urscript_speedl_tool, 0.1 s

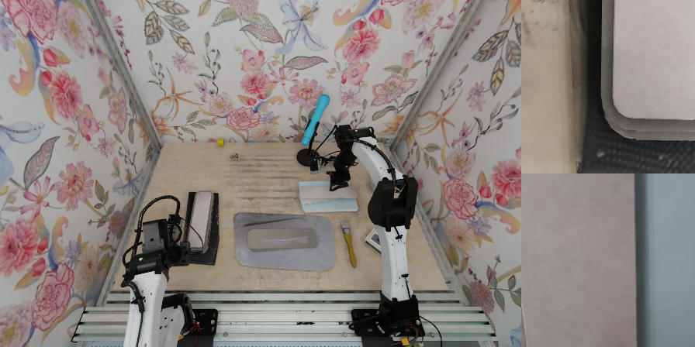R 273 773 599, -18 98 5, 3 -4 100, 78. L -262 765 311, -2 87 49, 100 1 3, 39. Camera 863, 0 77 64, 100 1 0

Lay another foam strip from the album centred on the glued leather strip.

speedl(in_tool([-0.003, 0.003, 0.001, -0.03, 0.02, 0.01]), a=5) # right
rq_move(37) # right
speedl(in_tool([0.000, 0.000, 0.000, 0.00, 0.00, 0.00]), a=5) # left
rq_move(149) # left
